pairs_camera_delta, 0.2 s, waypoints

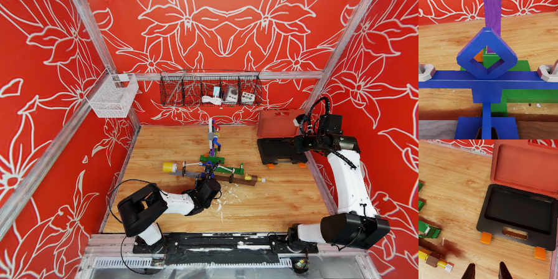R 381 10 764, -19 -2 98, 96 -22 18, 20. L -8 189 888, 7 -43 90, 99 12 -2, 6. Camera 881, -1 -65 -76

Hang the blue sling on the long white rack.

R: position x=+1 y=+0 z=+0 rotation rx=-0.3 ry=-0.1 rz=+0.3 grip=+1 | L: position x=+10 y=-32 z=-15 rotation rx=+4.7 ry=+4.6 rz=-3.6 grip=-6
